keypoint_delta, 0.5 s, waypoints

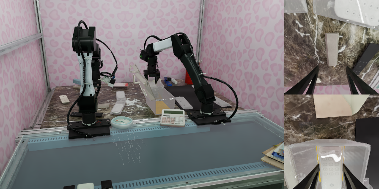R 63 448 1540, -1 98 18, 99 -2 14, 53. L -266 440 1290, 0 100 -1, 12 -1 -99, 65. Camera 520, 0 32 95, 100 0 0

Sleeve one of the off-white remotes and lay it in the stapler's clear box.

R499508504488501484509502489 L500500502499499493499501502
